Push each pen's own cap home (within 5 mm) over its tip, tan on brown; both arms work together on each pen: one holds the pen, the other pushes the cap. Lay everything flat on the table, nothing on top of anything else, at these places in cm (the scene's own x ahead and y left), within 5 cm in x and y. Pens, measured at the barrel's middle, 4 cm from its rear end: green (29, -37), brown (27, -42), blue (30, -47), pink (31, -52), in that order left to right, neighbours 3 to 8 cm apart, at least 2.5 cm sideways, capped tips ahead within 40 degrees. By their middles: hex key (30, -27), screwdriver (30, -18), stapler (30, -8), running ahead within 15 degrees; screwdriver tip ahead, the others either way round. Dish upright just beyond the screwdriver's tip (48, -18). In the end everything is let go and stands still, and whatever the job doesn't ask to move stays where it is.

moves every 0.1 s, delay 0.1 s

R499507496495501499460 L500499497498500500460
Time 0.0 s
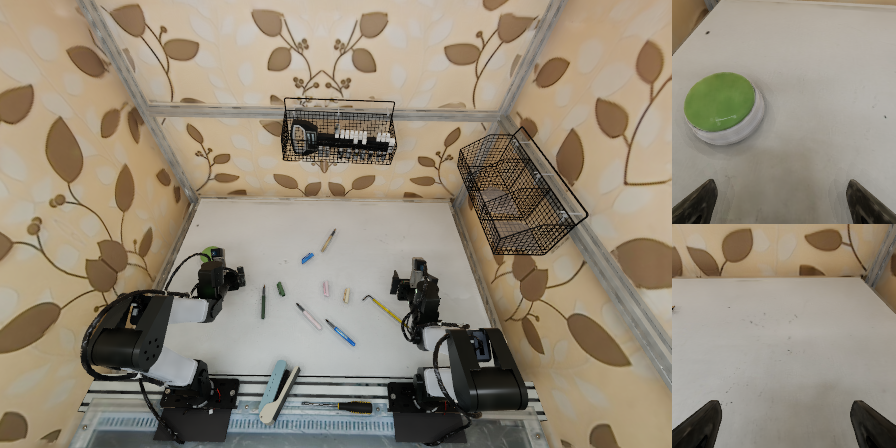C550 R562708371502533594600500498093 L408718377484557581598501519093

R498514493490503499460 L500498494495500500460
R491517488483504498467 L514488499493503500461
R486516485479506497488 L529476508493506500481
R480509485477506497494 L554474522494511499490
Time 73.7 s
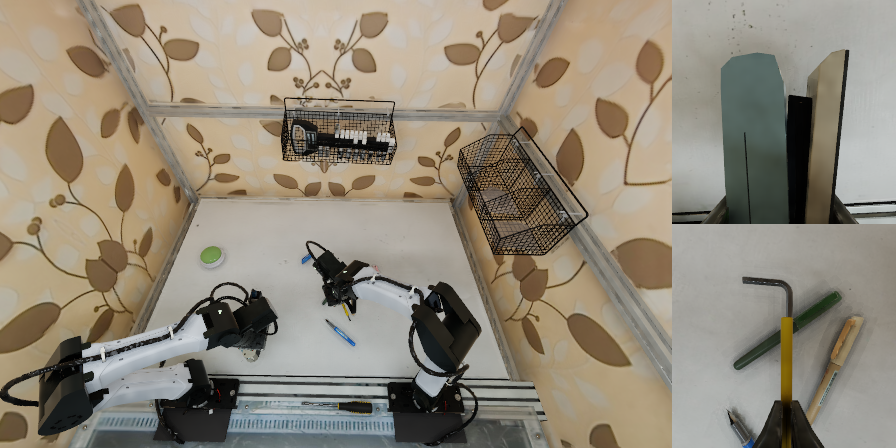C550 R501715352492594534594496534007 L444713318500597525600502494051

R442494523505535506493 L489491576504502495490
R455509519505528506493 L489488588507501494490
R467523516504523505493 L488488595510500494490
R487525511503515503493 L493502581511501494490
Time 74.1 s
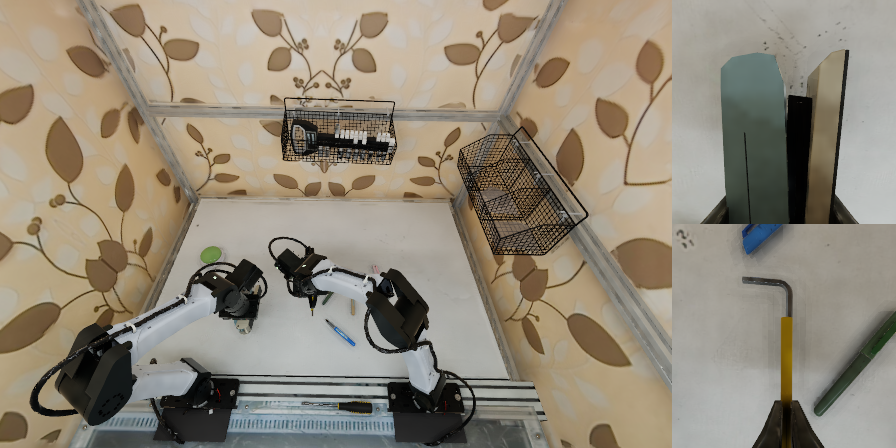C550 R481719357498593537600499506007 L434715338496598520600504503051

R494520511504510502493 L498515565511503495490
R497507509505505503493 L505519541509504495490
R500504507505503501493 L509518526507504496490
R501502506504502500493 L509513516506503496490
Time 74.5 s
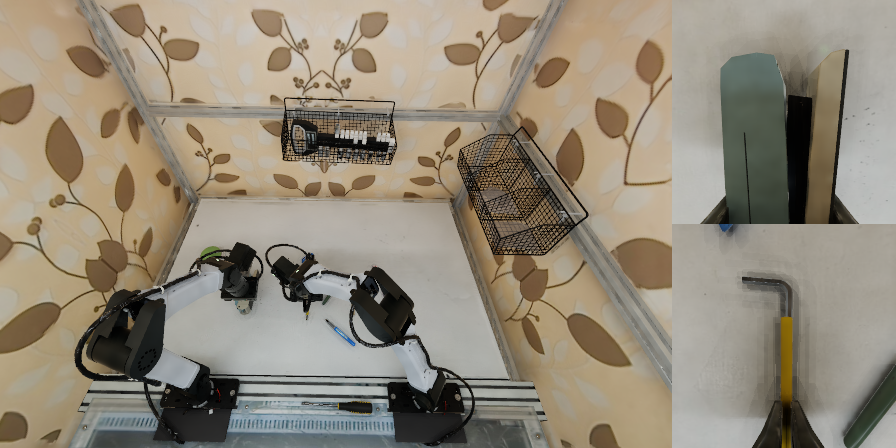C550 R479728358501593536600500497007 L430722353496597522600503504051

R501498506503502500493 L507510512505502496490
R501498505 L507504512505501496490
R502498504 L507501512505501496490
R502498504 L507499510504501497490
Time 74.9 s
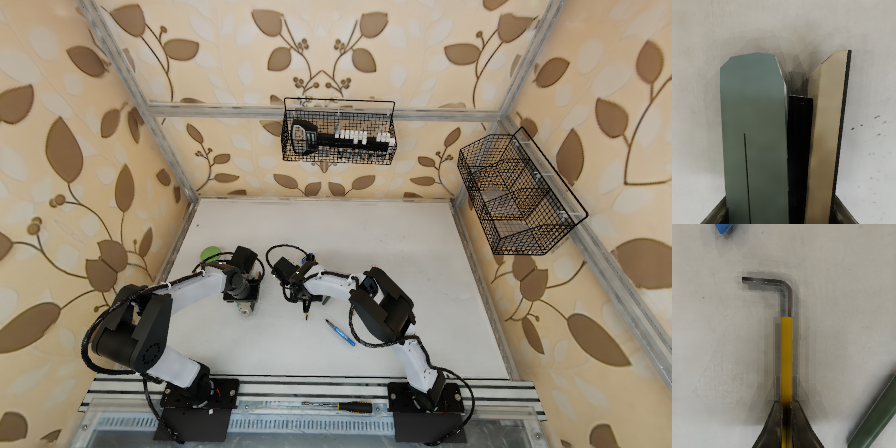C550 R479728359501593537600500496007 L430725353496597523600503503051

R502498504 L506499509503501497490
R502498504 L506499509503501497490
R501498503 L506499509503501497490
R501498503 L506498508503501497490
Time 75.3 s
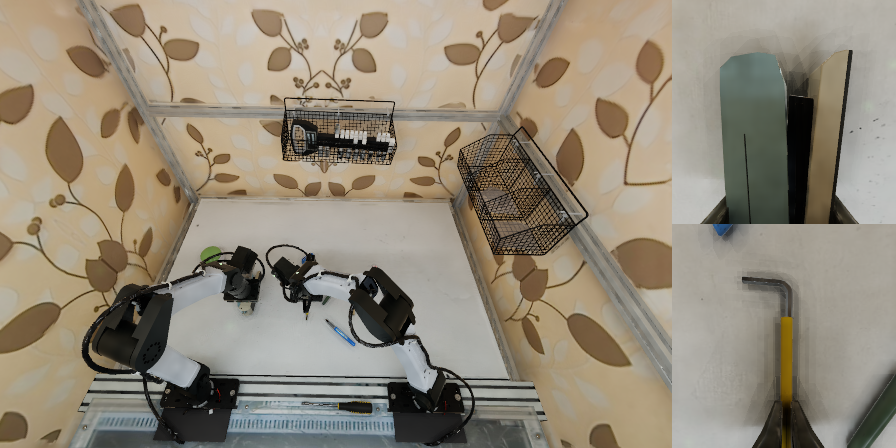C550 R479728359502593537600500495007 L431726354497597524600503503051

R500497502 L505498507502501497490
R500498502 L503497505
R499498501 L502497504
R499498501 L501497504
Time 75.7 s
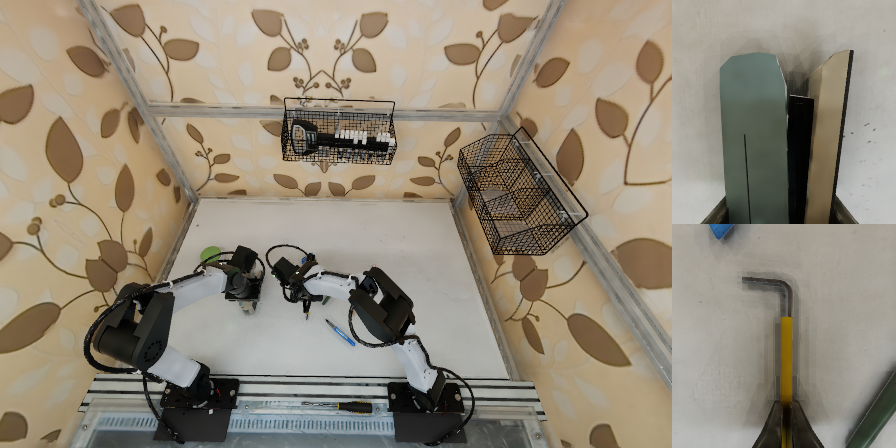C550 R479728359502592538600499495007 L432726355499597525600500502051

R499498501 L501497503
R499498501 L500497503
R499498501 L500497503
R499498500 L500497503
R499498500 L500497503
R499498500 L501497503
R499498501 L500498502
R499498501
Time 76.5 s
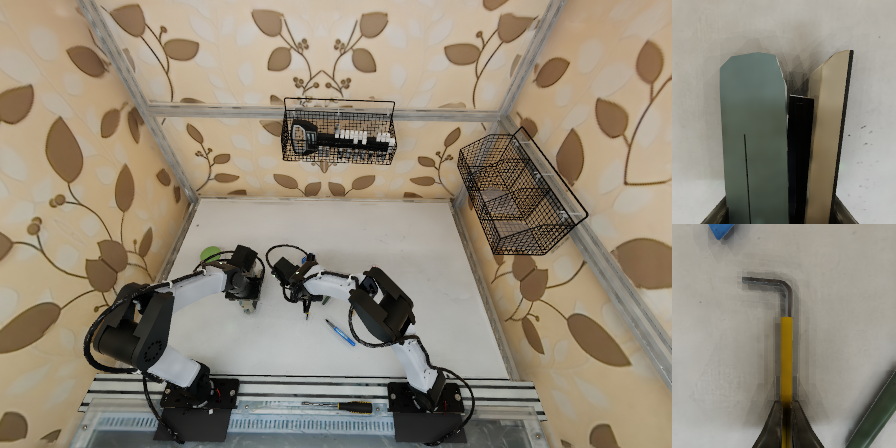C550 R479728359502592538600499495007 L432726356500597525600500502051

R499498501
hold
R499498500500499500529 L500500500500500501531
R500499500500499500529 L500499499500500501531
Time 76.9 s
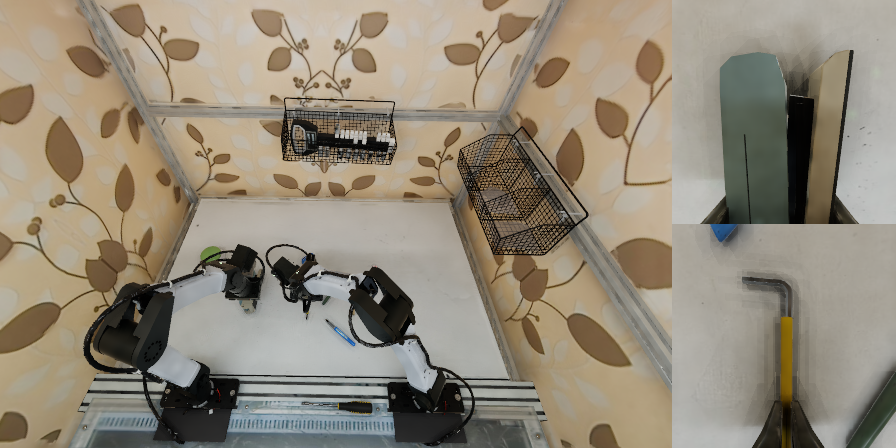C550 R479728359502592538600500495010 L432725356500597526600500502053

R501499499500500500522 L500499499500500501527
L499500497
R503491497499500498500 L497494491496499502500
R506482496498500497500 L495486486494499502500
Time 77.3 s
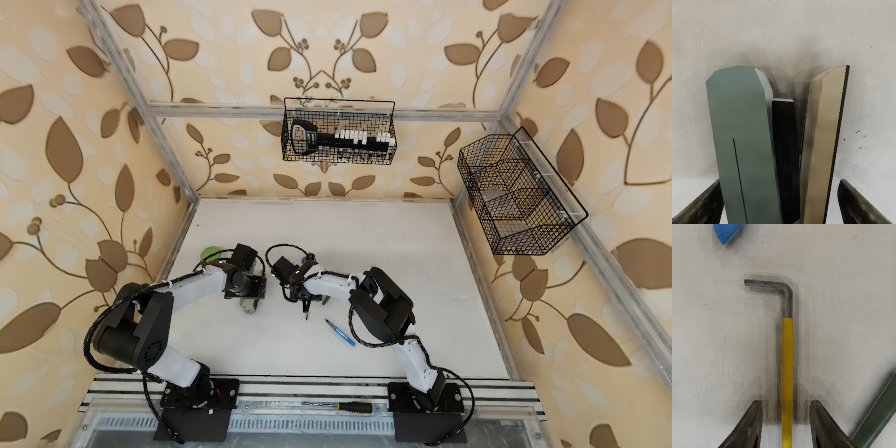C550 R479728359502592538600500495035 L432725357500596526600499502081

R508463493500496499500 L498463491497500502500
R509448490503493501500 L501443497500501501500
R514449481507485504500 L520444512503511500500
R517459474509479505500 L536456521503521500500
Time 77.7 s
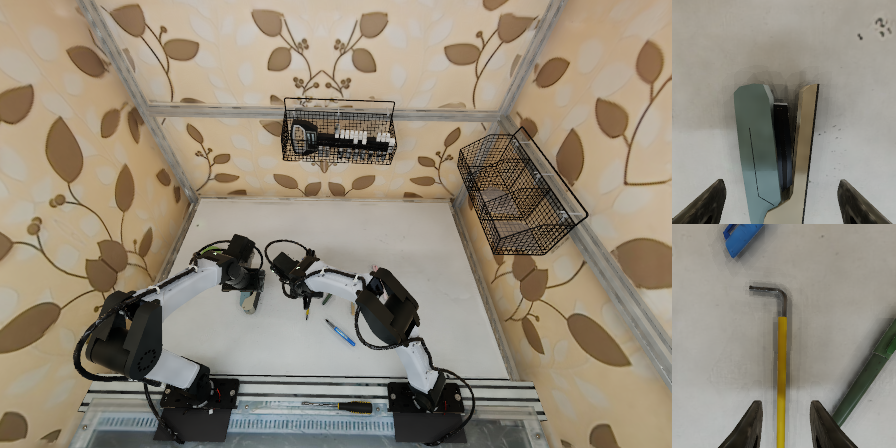C550 R480719359501592539600500498035 L434711360502595530600498501081

R524481463509473503500 L554485531504532501461
R522494461508470502500 L564508539504537500461
R522499460508469502500 L568520543505540499478
R520498461507468504500 L570518548508542496500
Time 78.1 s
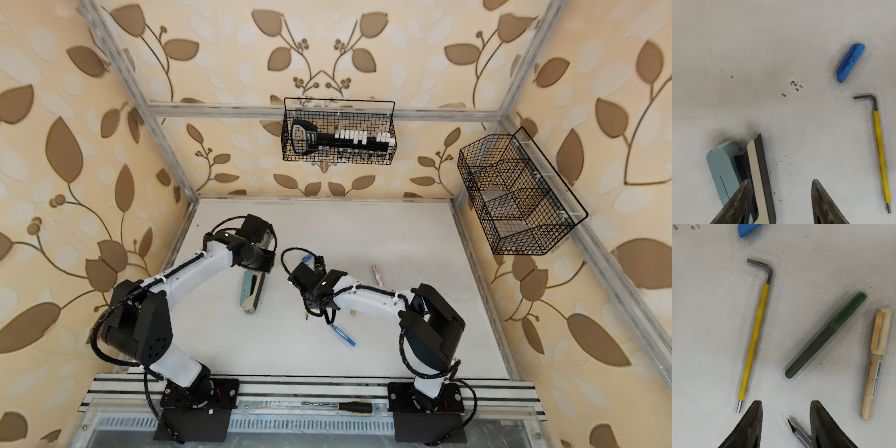C550 R492712347491589545598500520035 L449703372512593536596498473043

R518497460506467505500 L567516550510540495500
R517498459505467506500 L564517550512538495500
R516500459505467506500 L547528535509529497500
R515502459504468506500 L532537519505521498500
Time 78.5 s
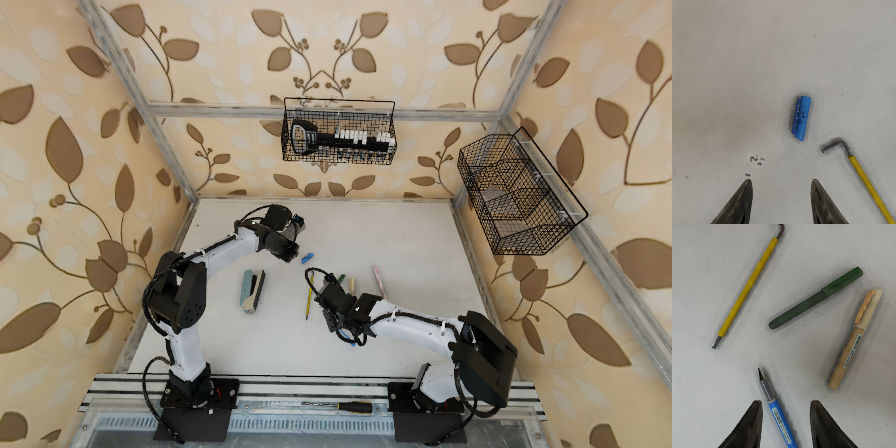C550 R503711335477586545589499546035 L467710388527589537581500441043

R514505462504469506500 L517535504501513499500
R513508464505470506500 L510530498499508500500
R506517473505476506500 L507522495499505499500
R500523482505481506500 L505518493498503499500
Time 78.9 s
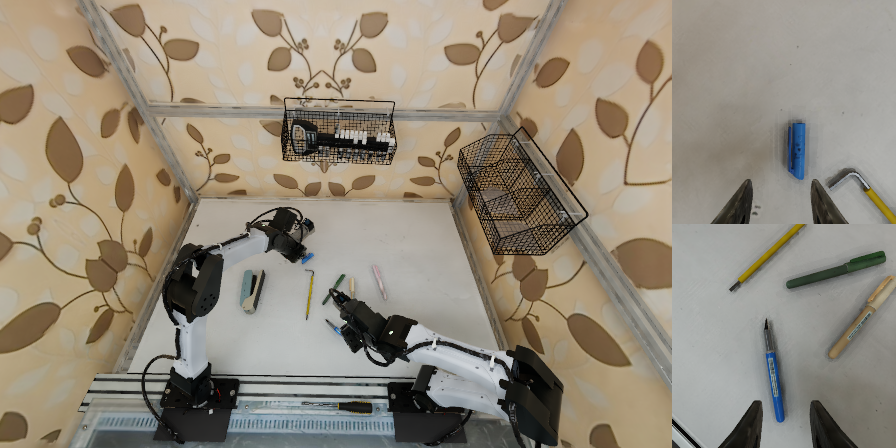C550 R511712324462582542574499568035 L472717392531588536573502432043

R496525489502487504500 L505516492497503499500
R495523493500491502500 L504514492497502500500
R492510497500494504500 L504514492497502500500
R491505498500496504500 L504514492497502500500
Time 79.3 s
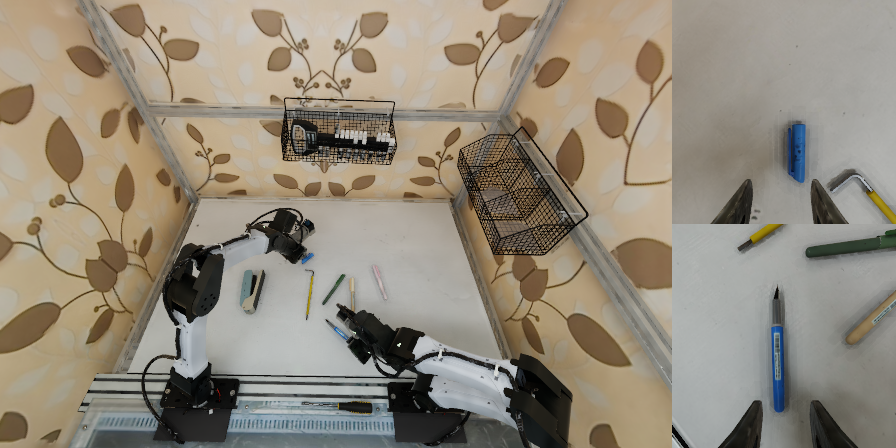C550 R513720320459582539566497575035 L472718392532588536573502431043

R492502498499496505500 L504513493497502500500
R493502497499497504500 L503510495497502500500
R494503497499497504500 L501505497
R495503496499497503500
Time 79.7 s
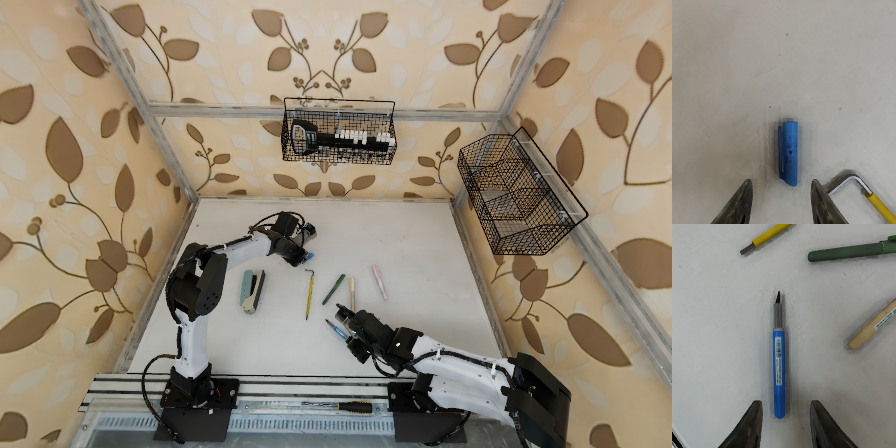C550 R512720320458581539565498576035 L473721390532589533571500430043

R496503496499497503500
R496501498499498502500
R497500499
hold
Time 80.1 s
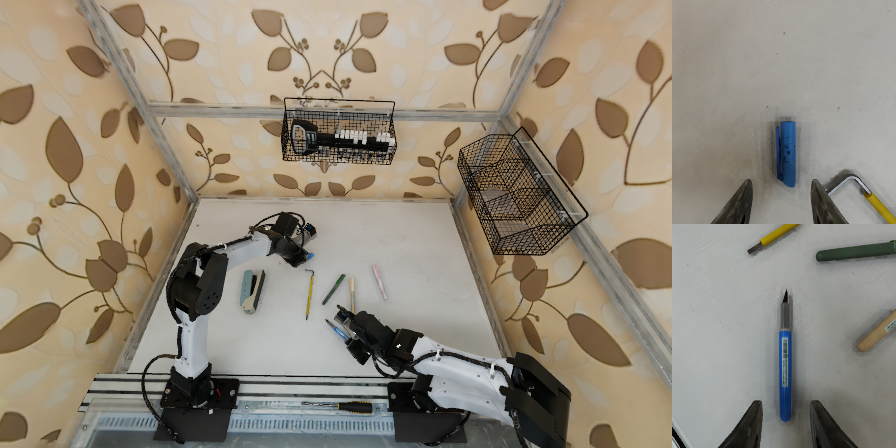C550 R511721319455581538564500577035 L473722390533589533571500430043

hold
hold
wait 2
R495503505501500502500 L502503502501499499500
R490506509503500504500 L505508504502499499500
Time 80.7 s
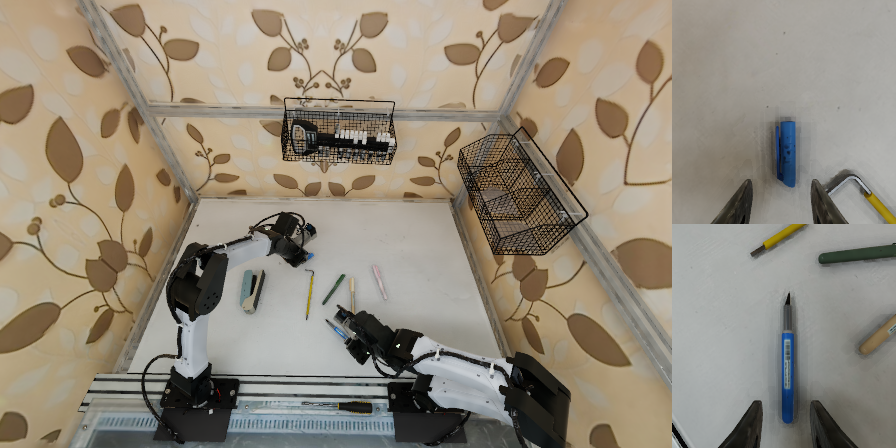C550 R511721319454581537563500577035 L473722390533589533571500430043

R489514510502500503500 L507515505
R490519508 L508521506
R493517506501500501500 L507522504500499500500
R496513503500500500500 L505520503
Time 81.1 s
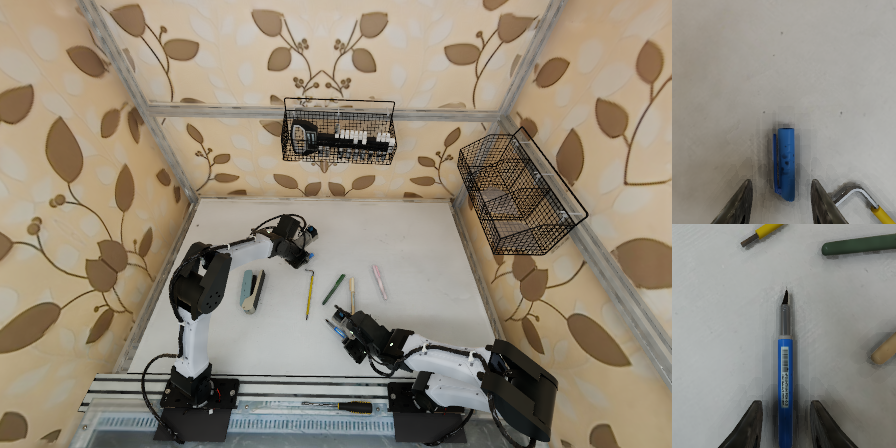C550 R509727321455581537564500577035 L474725390533588533570500429043

R496505503 L503511503
R499504500 L502505504
R502504499 L501505502
R503504498 L501505502
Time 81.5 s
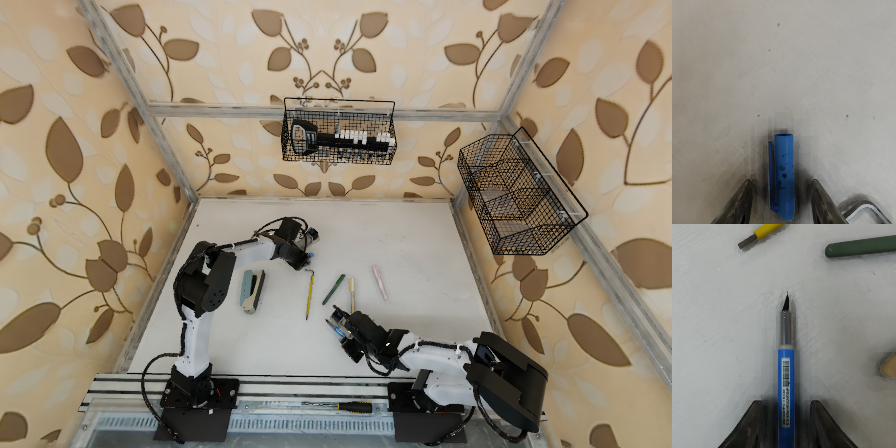C550 R508729322454580538564500577035 L475728391534588533570500429043

R503504498 L501505501
R503504498 L501505501
R503504498 L501505501
R503504498 L500505500
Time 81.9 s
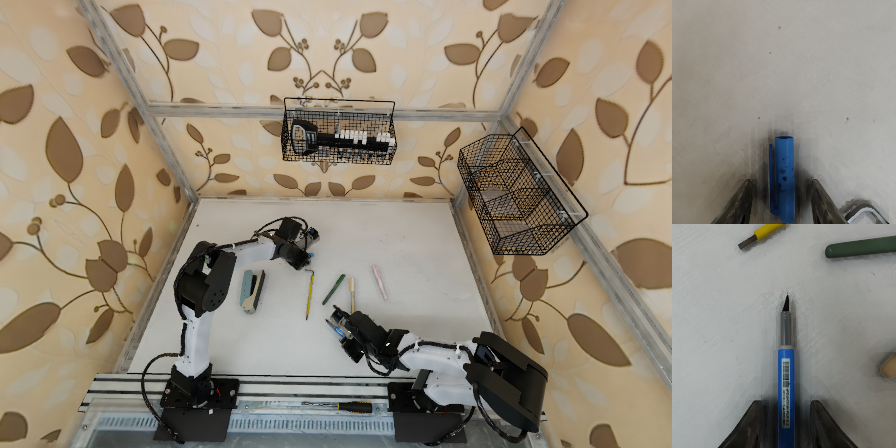C550 R508729322454580538564500577035 L475728391534588534571500429043

R503504498 L500505499
R503504498 L499504499
R503503498 L499504498
R503503497 L499504498
